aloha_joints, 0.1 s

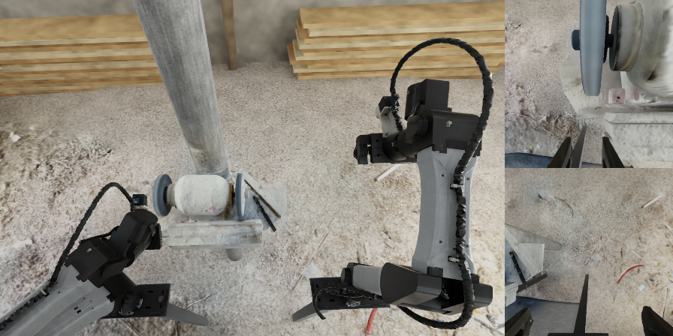R joints -12 76 98 -85 -6 -11, 270 -349 1538, 46 2 -89, 0 -100 -1, 93. L joints -39 36 26 -47 -24 -31, 182 250 1328, 63 1 -78, 0 -100 -1, 27. Camera -100 -45 2079, 53 0 -85, -3 -100 -2
[-0.673, 0.631, 0.446, -0.828, -0.412, -0.550, 0.29, -0.210, 1.335, 1.706, -1.480, -0.107, -0.186, 1.00]

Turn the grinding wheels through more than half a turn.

[-0.633, 0.605, 0.393, -0.693, -0.349, -0.461, 0.30, -0.210, 1.335, 1.706, -1.480, -0.107, -0.186, 1.00]
